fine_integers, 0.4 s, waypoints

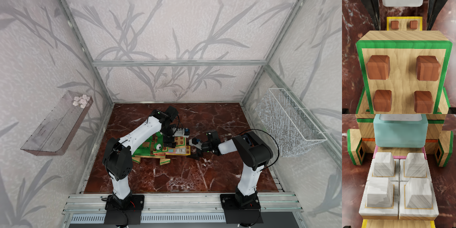R 289 -55 34, 7 91 -41, 100 -6 2, 87. L 295 42 154, 4 -32 -95, -100 5 -5, 85. Camera -116 56 886, 64 0 -77, -1 -100 -1
28853,-5452,3388,-15623,-14889,-10354,8696,29475,4221,15444,20020,-21255,3861,8456

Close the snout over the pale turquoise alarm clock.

28719,-5354,2596,-15724,-14776,-10115,7190,29338,8989,24942,22159,-20834,13051,8518
